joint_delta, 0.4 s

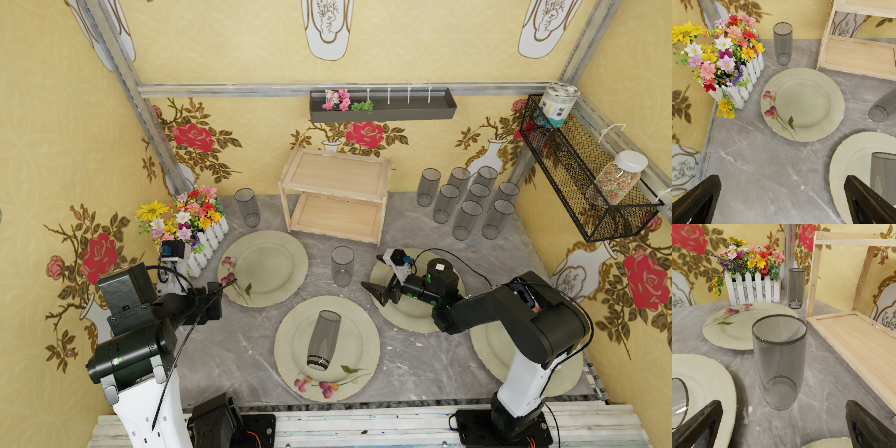R joints 26 103 32 61 -33 -7, 346 -38 117, 50 85 -16, 86 -51 1, 90. L joints 24 45 72 -70 18 16, 199 336 308, 76 1 -65, 0 -100 -1, 90. Camera -125 61 887, 64 0 -77, -2 -100 -1

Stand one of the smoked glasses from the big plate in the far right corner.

R518533537476508501501 L548512516503564536501
